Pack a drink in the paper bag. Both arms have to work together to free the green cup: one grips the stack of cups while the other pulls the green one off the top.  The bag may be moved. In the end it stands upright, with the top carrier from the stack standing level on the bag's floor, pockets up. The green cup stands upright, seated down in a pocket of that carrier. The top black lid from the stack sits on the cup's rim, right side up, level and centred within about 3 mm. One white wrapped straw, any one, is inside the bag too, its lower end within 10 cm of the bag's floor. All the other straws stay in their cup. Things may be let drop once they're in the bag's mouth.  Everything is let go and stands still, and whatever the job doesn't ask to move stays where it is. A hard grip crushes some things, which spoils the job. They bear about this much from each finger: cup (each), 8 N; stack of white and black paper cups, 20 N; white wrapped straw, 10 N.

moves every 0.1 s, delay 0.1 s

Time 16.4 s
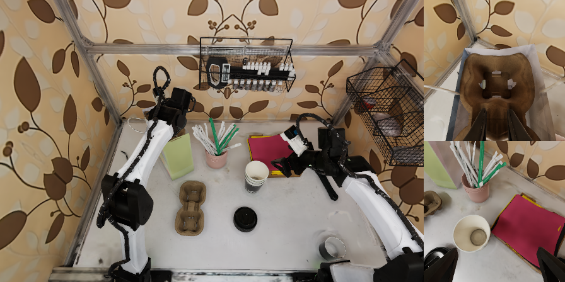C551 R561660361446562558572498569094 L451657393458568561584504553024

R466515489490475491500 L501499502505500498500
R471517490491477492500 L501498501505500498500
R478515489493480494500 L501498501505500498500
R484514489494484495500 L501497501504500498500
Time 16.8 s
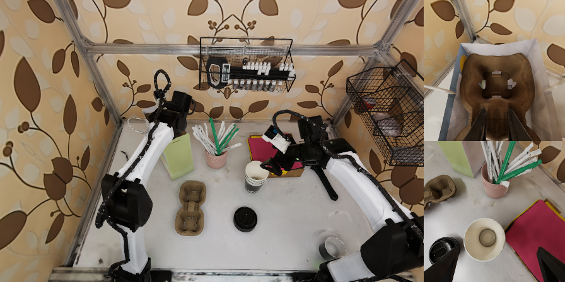C551 R551664362442571540555498583094 L452660393458567561584504553024

R488511489495487497500 L501496501504500498500
R490509490496489498500 L501495501504500498500
R491508491496490499500 L501496500504500498500
R491507492497491499500 L500496500504500499500
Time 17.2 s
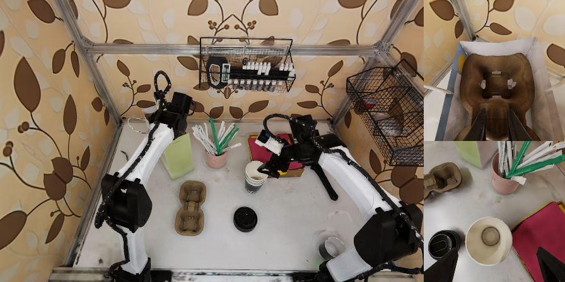C551 R548669361442575532546498589094 L452661394458567561585503553024

R491506493497492500500 L500496500504500499500
R491506493496492500500 L500495500504500499500
R491505493496493500500 L500494500504500499500
R492503493496494501500 L500493500503500499500
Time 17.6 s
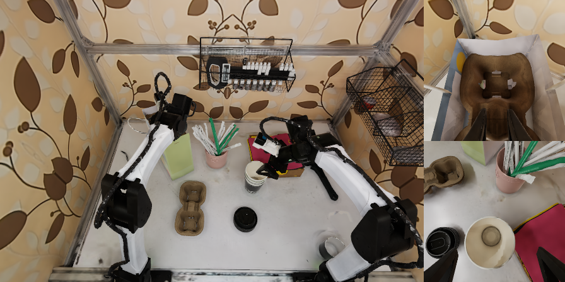C551 R547671361442577528541498591094 L452662394459567562585503553024

R493500492497495501500 L500493499503500499500
R495498492497496501500 L500493499503500499500
R495498492497497502500 L500493499503500499500
R495498492496497502500 L500494500503500499500
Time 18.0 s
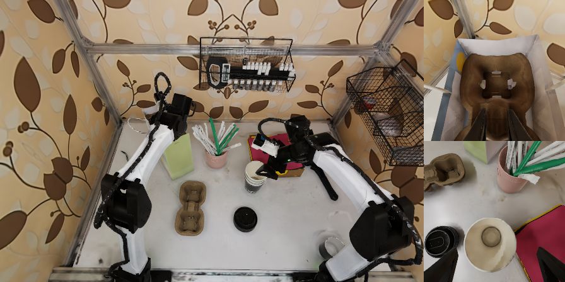C551 R546672361442577527539497592094 L452662394459567562585503553024

R495498492496497502500 L500496500
R495498494497497501500
R496499495498498501500
R498501497
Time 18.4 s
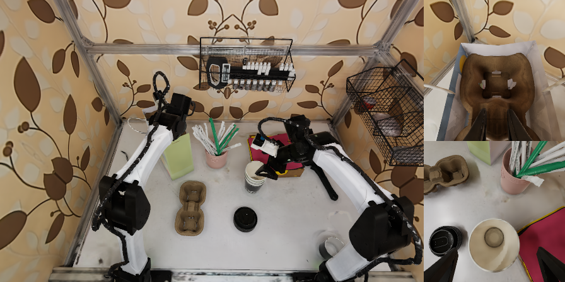C551 R545671360441577524537499593094 L452660394459565564585501553024

R500502498
hold
hold
hold
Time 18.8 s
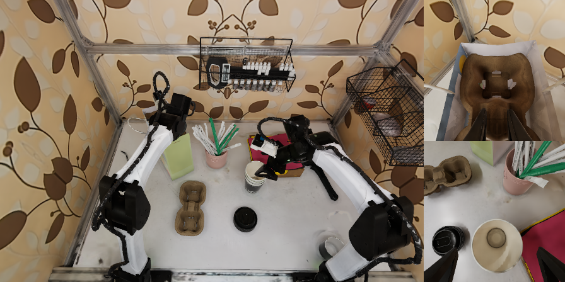C551 R545671359440577523537501593094 L452660394459565564585501553024

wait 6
L500501500500500500522
L500501500500500500522
L500501500500500500513
hold
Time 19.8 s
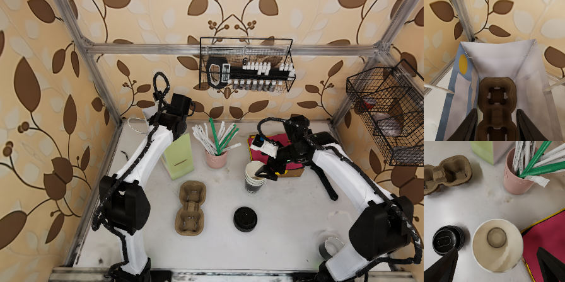C551 R545672359440577523537501593094 L452661394459566564585501553045

hold
hold
L510481487
L519462475
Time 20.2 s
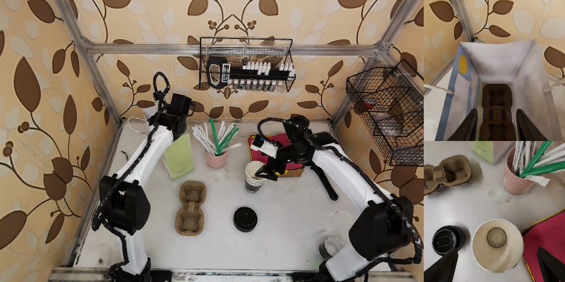C551 R545672359440577523537501593094 L452661394459566564585501553045

L524443463
L526432457
L520444453500502502500
L515459452498506505500
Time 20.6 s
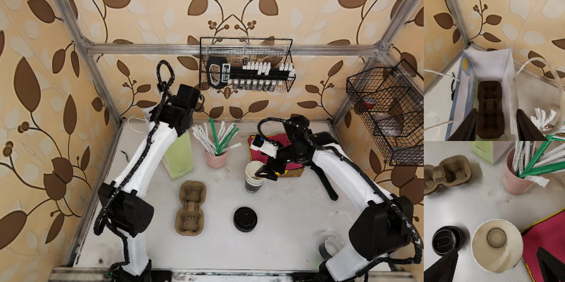C551 R545672359440577523537501593094 L461643387464563568586495550045

L515484455497512507500
L519493460500517507500
L522501465503521507500
L528499474508524505500
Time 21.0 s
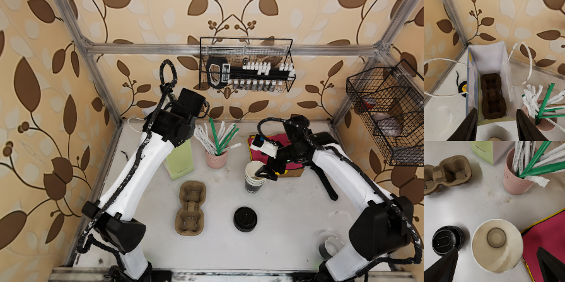C551 R545672359440577523537501593094 L466636372470563572592500539045

L534501481510526502500
L537504484511527501500
L538507487511528499500
L538510488511528498500
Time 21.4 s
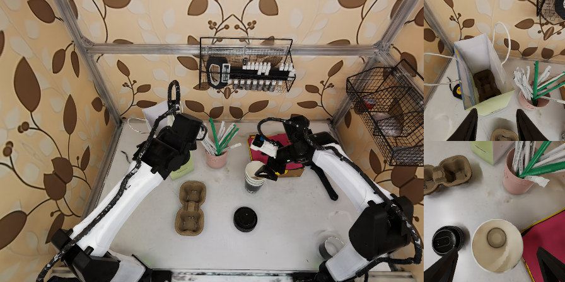C551 R545672359440577523537501593094 L471640362486557581599502516045

L538513490512529497500
L539515491512529497500
L538519493512529496540
L538519495513529495540
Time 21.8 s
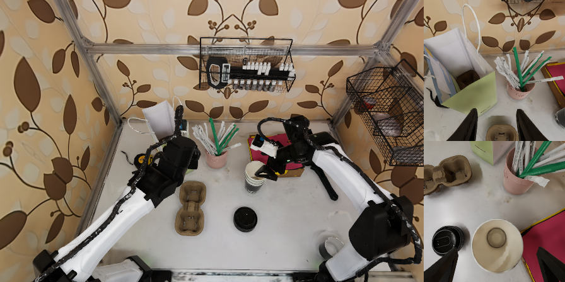C551 R545672359440577523537501593094 L477650357507552585600502491054

L537520497513530494530
L537519498514531493510
L536516500514530492505
L537515500514531491500
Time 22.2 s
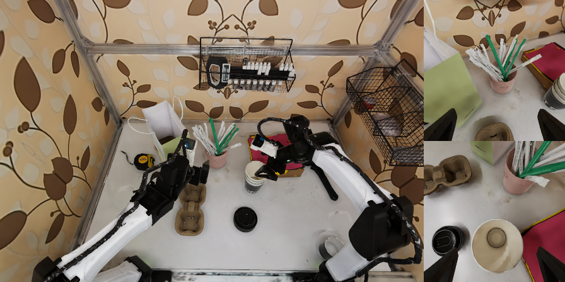C551 R545672359440577523537501593094 L484664355530548583594501465093

L539512501514532490500
L539513502514532490500
L540515501513532490500
L539514499512533490500
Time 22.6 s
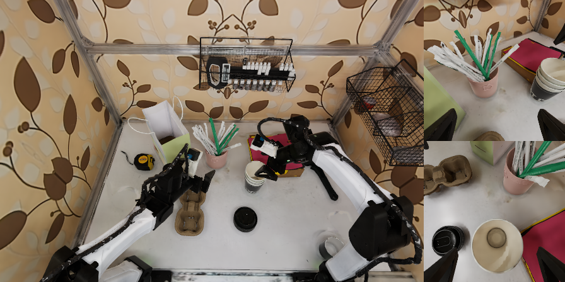C551 R545672359440577523537501593094 L491675356553540575582498443093

L538511499513533489500
L537509498513533489500
L538510497513533489500
L537511495512533489500
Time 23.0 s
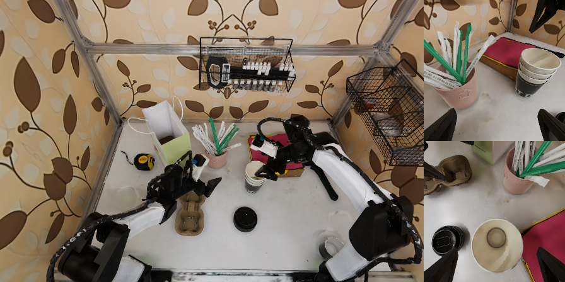C551 R545672359440577523537501593094 L500686358574533559564495423093

L536509495511532489500
L533503497511529489500
L529494499512525489500
L525493498511520491500
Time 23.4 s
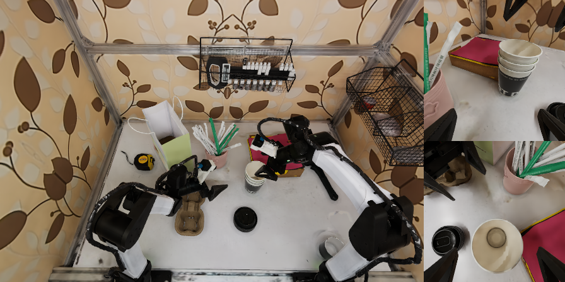C551 R545672359440577523537501593094 L509695358589526539542493409093

L521495497509517493500
L518498498506514495500
L517501497505513496500
L516503497503511496500
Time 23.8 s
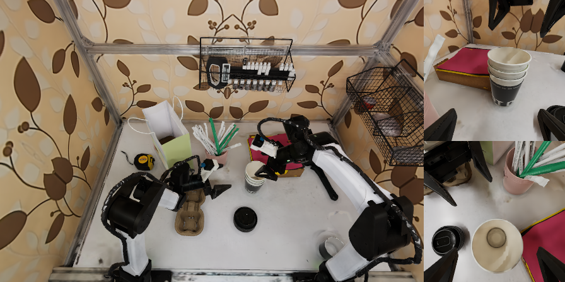C551 R545672359440577523537501593094 L514694359594518529530496405093

L515505497502510497500
L515506496502510497500
L516506496502510497500
L514505496501509498500
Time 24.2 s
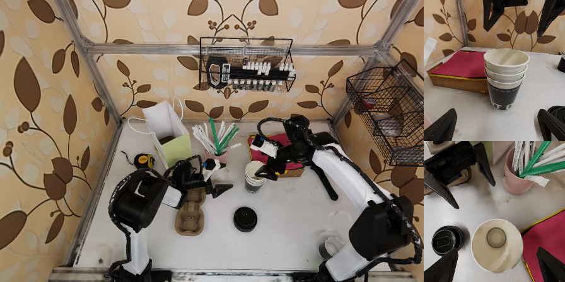C551 R545672359440577523537501593094 L517695360596516524525498403093

L511505496500507498500
L508503495500506499500
L508504496500505499500
L508505496499505499500
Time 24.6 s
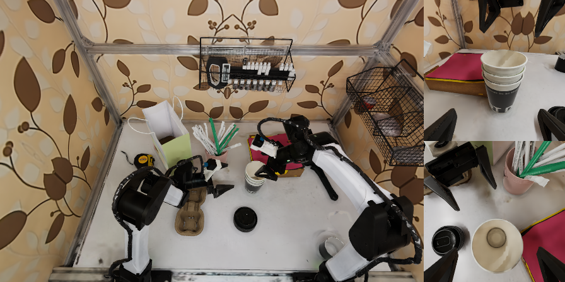C551 R545672359440577523537501593094 L518695359597514521522499402093

L507505496499505499500
L506504497499504500500
L503502498
L502500499
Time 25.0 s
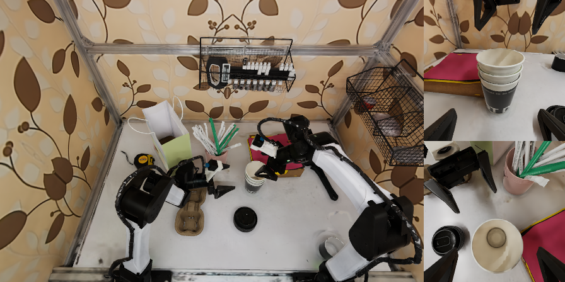C551 R545672359440577523537501593094 L520696359597514518518499402093

hold
L500503499
L500503500
L500502500
L500502500
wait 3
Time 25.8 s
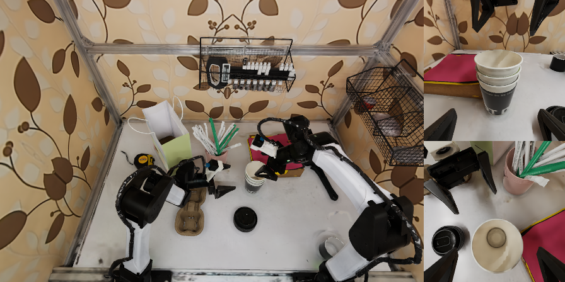C551 R545672359440577523537501593094 L520696358598514517517499401093

hold
hold
hold
hold
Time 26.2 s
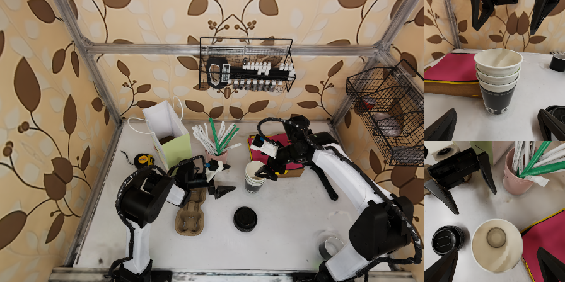C551 R545672359440577523537501593094 L520696358598514517517498402093

L510503501
L520506500
L528508502
L530507505
L527503509502497498500
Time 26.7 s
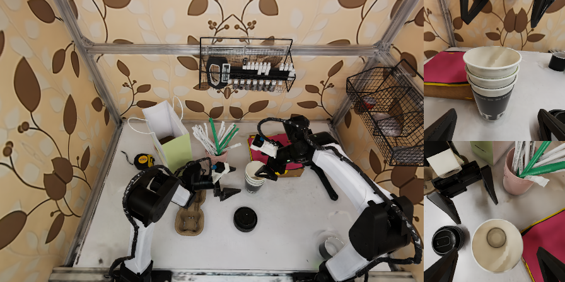C551 R545672359440577523537501593094 L527699357598516514515497401093

L523500511502496498500
L514498509502497498500
L511496508502497498500
L510496508502497498500
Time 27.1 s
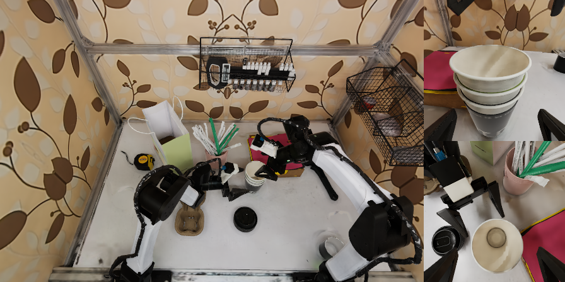C551 R545672359440577523537501593094 L534701358598516515516497401093

L512497507502498498500
L509497505502498498500
L507497505502498498500
L506497506502498498500
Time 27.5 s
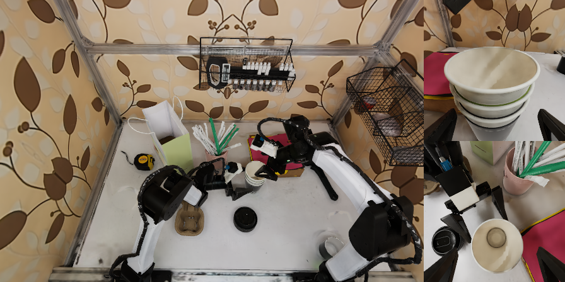C551 R545672359440577523537501593094 L538702359598516516516497401093

L508496506502498498500
L509496506502499498500
L508496505
L505497505
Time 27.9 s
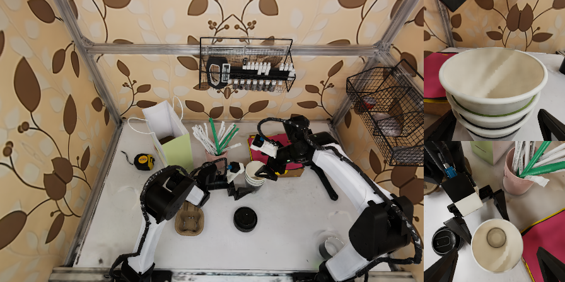C551 R545672359440577523537501593094 L540702360598515516516497401093

L502497504
L501497503
L500497503
L501497503
L501497503
L500496502
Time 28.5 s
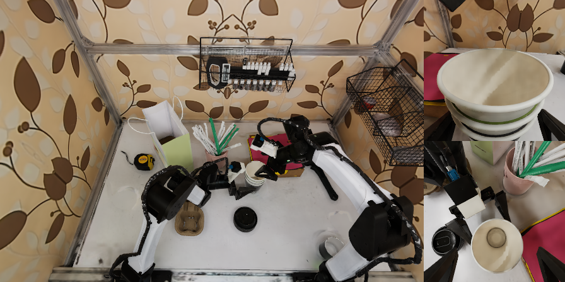C551 R545672359440577523537501593094 L541702360597515516517497401093

L500496501
L500496501502499499484
L500497500501500499484
L500498500501500500491
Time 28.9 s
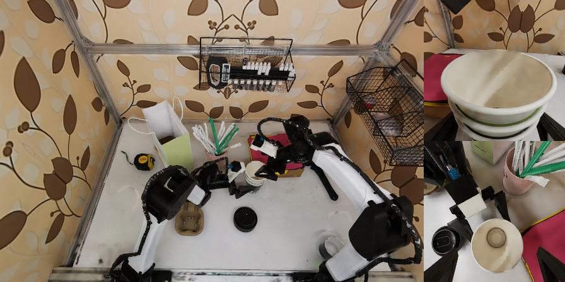C551 R545672359440577523537501593094 L541702361597515517518498402082

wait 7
R497505502
R494509503
R494510503
R494512503
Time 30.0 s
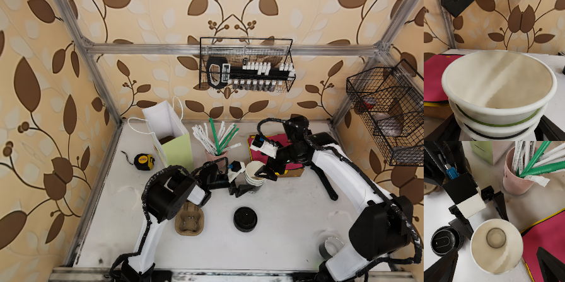C551 R545673359440577523537500593094 L541702361597514517518498402079

R495513504
R495514504
R496512504
R496512504
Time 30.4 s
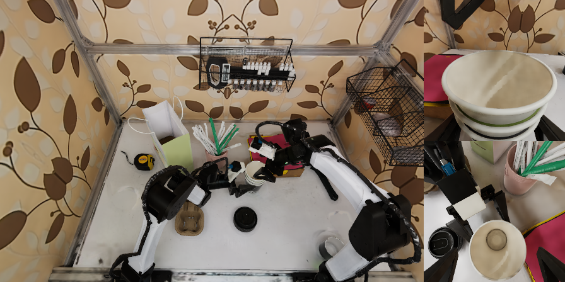C551 R544675359440577523536500593094 L541702361597514517518498402079

R496513504
R497515503
R497513503
R497510503
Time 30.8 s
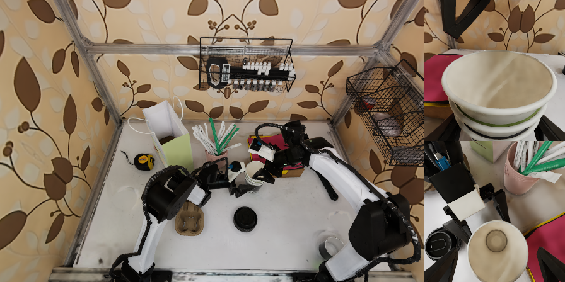C551 R544677359440577524536500593094 L541702361597514517518498402079

R497507503
R497507503
R497508502
R498507502
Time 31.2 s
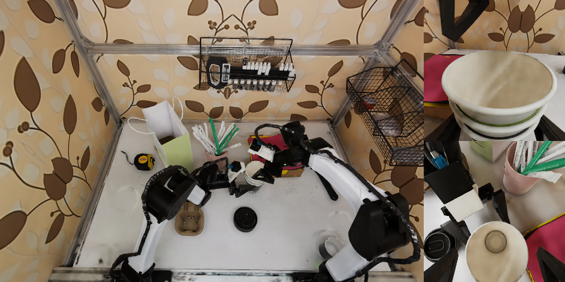C551 R543678360440576524537499593094 L541702361597514517518498402079

R499505501
R500502501
hold
hold
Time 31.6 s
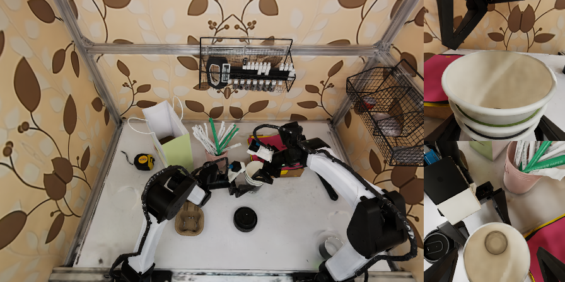C551 R543680360440577523537500593094 L541702361597515517518498402079

hold
R500503499
R500507499
R501509500
R502509501
R502509502
R502509502
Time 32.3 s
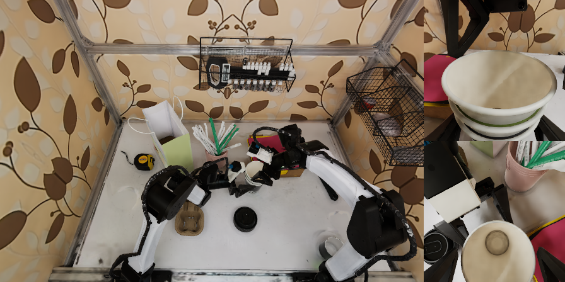C551 R543683359441577523537501593094 L541702361597515517518498402079

R502506502
R501502503
R501500503
R501500502
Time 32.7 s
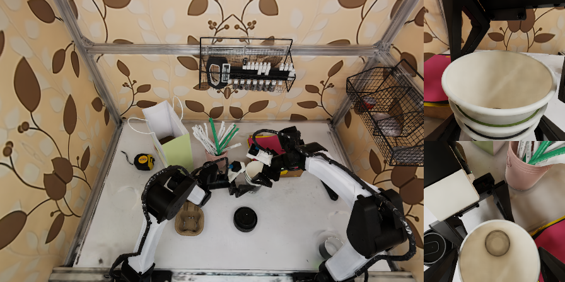C551 R543685359441577523537501593094 L541702361597515517518498402079

R502500502500500500490
R502500501500500500490
R501500501500500500494
hold
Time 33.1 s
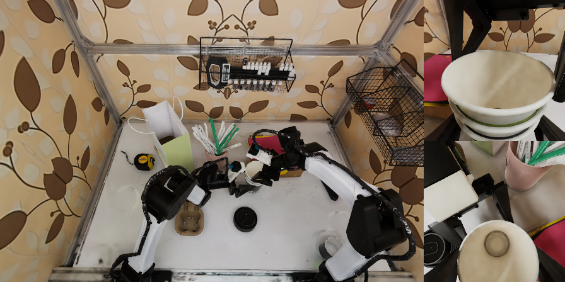C551 R543685360440577523537501593087 L541702361597515517518498402079

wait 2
R500495500
R501490500
R501485500
R501481500
R501475501
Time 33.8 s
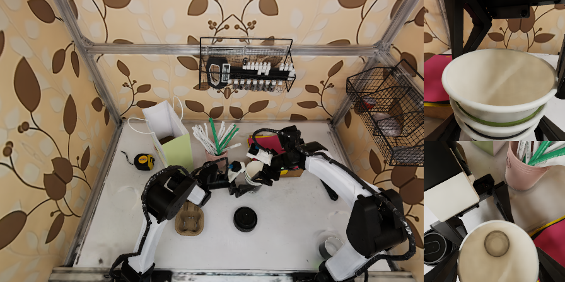C551 R543684359441577522537501593087 L541702361597515517518498402079

R502471501
R503466500
R504465499
R505463498
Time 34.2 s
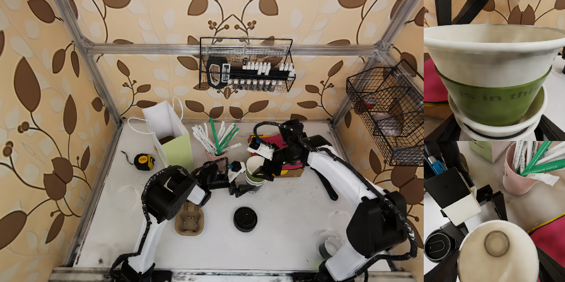C551 R543676361440577523537500593087 L541702361597515517518498402079

R505461497
R506456496
R506453495
R506466494
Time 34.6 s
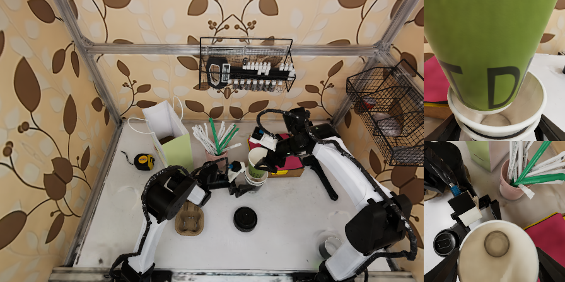C551 R544663362440577525537499593087 L541702361597515517518498402079

R505482493
R504497491496500500500
R502499493497500500500
R501497496
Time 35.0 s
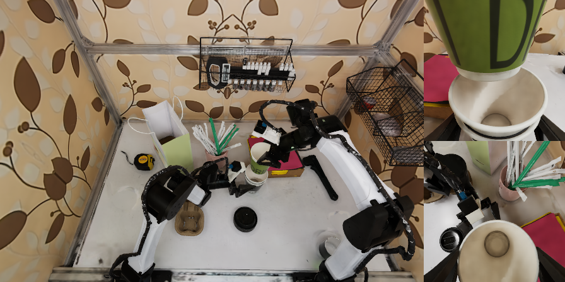C551 R545658361441577524537500593086 L541702361597515517518498402079

R501496497
R500496499
R500495500
R499495500
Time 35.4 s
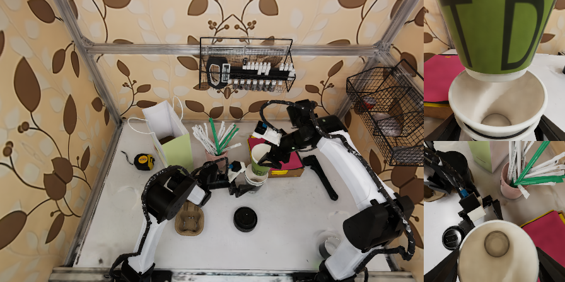C551 R545658360441578523537501593086 L541702361597515517518498402079

R499495500
R499495500
R499496500
R499497500
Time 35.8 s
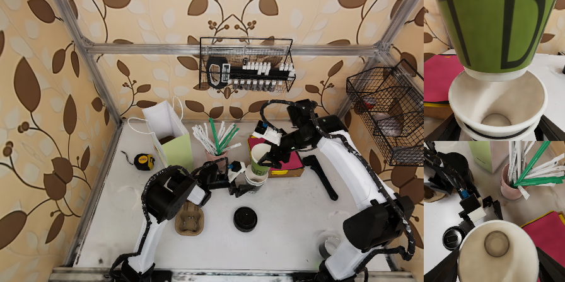C551 R545658360441577523537501593086 L541702361597515517518498402079

R500497500
R500497500
R500498500
R500498500
R500498500
R500498500
R500498500
R500498500
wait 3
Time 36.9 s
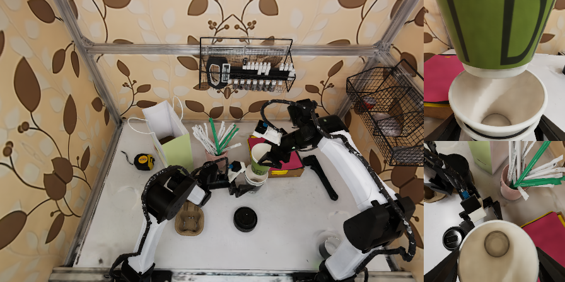C551 R545657360441577523537501593086 L541702361597515517518498402079

hold
hold
R508496489500504500500 L500500500500500500515
R517491478499508500500 L500500500500500500515
R525494468499511500500 L500501500500500500509
